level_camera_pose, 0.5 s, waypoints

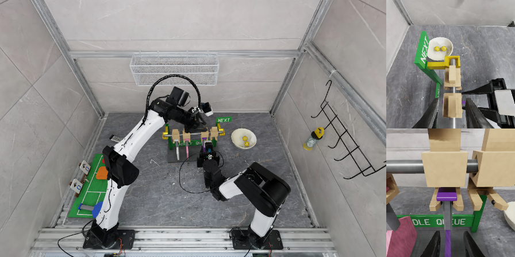R 60 751 498, -8 11 99, 100 0 8, 30. L 47 624 532, 77 63 9, 8 5 -100, 34. Camera 890, 0 77 64, 100 0 0
R515688375492511599600500508030 L512656383577563509508505400034

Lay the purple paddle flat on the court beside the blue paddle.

R513688379492511599600499508029 L513660384578563505507499400033
